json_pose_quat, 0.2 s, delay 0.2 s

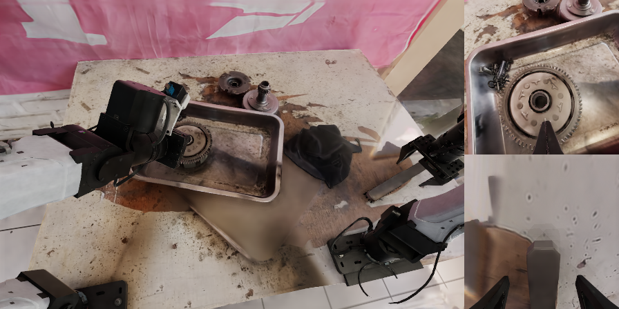R 156 -505 21, 0 0 -100, -96 -29 0, 72. L 286 84 102, 57 -42 -71, -60 -80 0, 0. Camera -34 60 541, 51 -17 -84, -19 -98 8
{"right": {"position": [0.156, -0.505, 0.021], "rotation": [0.000, 0.804, -0.595, -0.002], "gripper": 0.072}, "left": {"position": [0.286, 0.084, 0.102], "rotation": [0.118, 0.877, -0.291, 0.363], "gripper": 0.000}}

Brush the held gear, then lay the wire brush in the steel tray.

{"right": {"position": [0.157, -0.505, 0.021], "rotation": [0.001, 0.804, -0.594, -0.003], "gripper": 0.032}, "left": {"rotation": [0.118, 0.878, -0.291, 0.362]}}
